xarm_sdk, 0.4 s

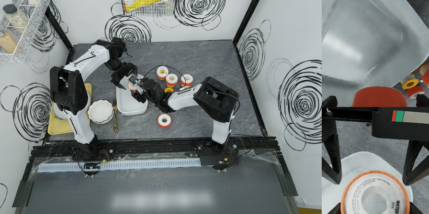R 311 88 118, 69 62 -38, 72 -64 25, 70. L 340 125 120, -2 -30 -95, 72 -66 20, 90. Camera -191 -21 841, 46 -2 -89, -4 -100 0
right.set_servo_cartesian([310.5, 87.6, 118.0, 146.8, -62.8, 78.5])
right.set_gripper_position(663)
left.set_servo_cartesian([339.7, 125.3, 120.0, 168.2, 13.3, 44.9])
left.set_gripper_position(850)

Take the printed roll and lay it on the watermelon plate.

right.set_servo_cartesian([310.8, 88.2, 118.6, 146.9, -62.9, 78.3])
right.set_gripper_position(276)
left.set_servo_cartesian([331.1, 113.7, 126.3, 166.9, 12.1, 45.3])
